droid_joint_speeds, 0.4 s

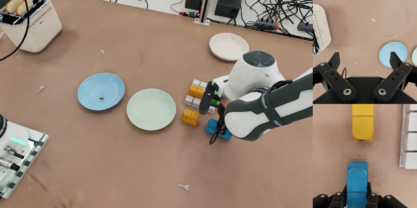R joints 47 13 1 -147 -1 160 -36, 296 -192 37, -2 0 -100, 99 -11 -2, 32. L joints 2 -2 -3 -97 -1 96 3, 549 496 457, 0 0 -100, -9 -100 0, 88. Camera -98 -70 719, 52 17 -84, 31 -95 0

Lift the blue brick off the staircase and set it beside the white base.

[-0.01, -0.01, 0.01, 0.00, -0.01, 0.00, 0.01, 0.99, 0.00, 0.00, 0.00, 0.00, 0.00, 0.00, 0.00, 0.00]
